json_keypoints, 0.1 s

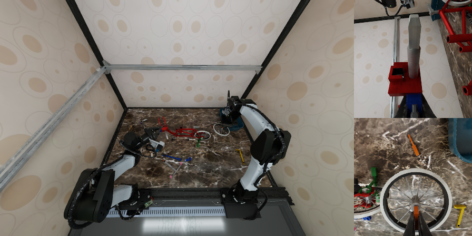R 400 -284 164, 12 10 -99, -6 -99 -10, 6. L 330 158 236, 65 -76 3, 10 5 -99, 13. Camera -55 63 793, 65 -1 -76, -1 -100 1
{"right": {"points": [385.4, -295.8, 282.1, 400.8, -271.5, 164.9, 399.1, -297.0, 162.3]}, "left": {"points": [252.8, 249.2, 232.4, 332.0, 158.5, 219.2, 328.8, 156.9, 252.0]}}

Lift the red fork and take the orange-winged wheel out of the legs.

{"right": {"points": [355.7, -309.9, 267.3, 356.4, -298.6, 147.4, 356.3, -318.6, 147.2]}, "left": {"points": [252.8, 249.2, 232.4, 331.4, 158.2, 225.7, 329.4, 157.2, 245.6]}}
